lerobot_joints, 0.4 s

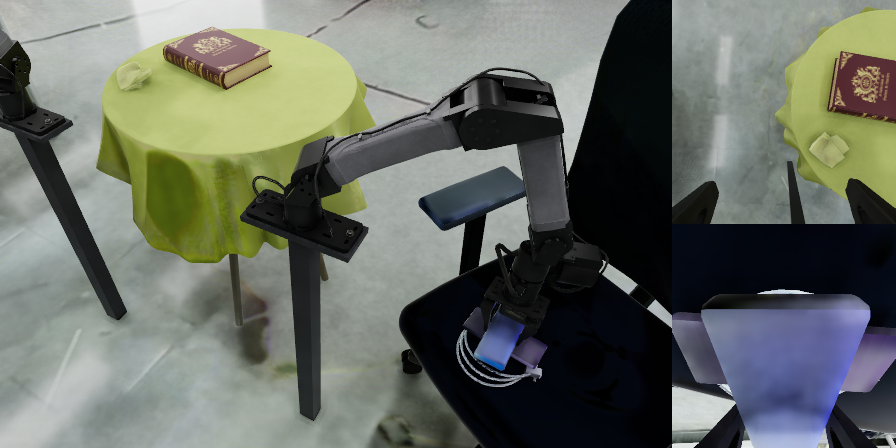R joints -71 150 84 -27 12 -64, 92 -724 -188, -21 0 -98, -13 -99 3, 58. L joints 12 75 99 -84 7 11, 275 387 318, 50 -1 -87, -2 -100 0, 92. Camera -530 -669 608, 64 31 -70, 45 -89 2
{"right_j1.pos": -71.3, "right_j2.pos": 149.8, "right_j3.pos": 83.6, "right_j4.pos": -26.8, "right_j5.pos": 12.2, "right_j6.pos": -63.9, "right_grip.pos": 63, "left_j1.pos": 11.7, "left_j2.pos": 75.4, "left_j3.pos": 99.0, "left_j4.pos": -83.7, "left_j5.pos": 7.3, "left_j6.pos": 10.9, "left_grip.pos": 100}

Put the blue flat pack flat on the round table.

{"right_j1.pos": -71.3, "right_j2.pos": 142.4, "right_j3.pos": 82.5, "right_j4.pos": -32.5, "right_j5.pos": 11.8, "right_j6.pos": -63.4, "right_grip.pos": 48, "left_j1.pos": 11.7, "left_j2.pos": 75.4, "left_j3.pos": 99.0, "left_j4.pos": -83.7, "left_j5.pos": 7.3, "left_j6.pos": 10.9, "left_grip.pos": 100}
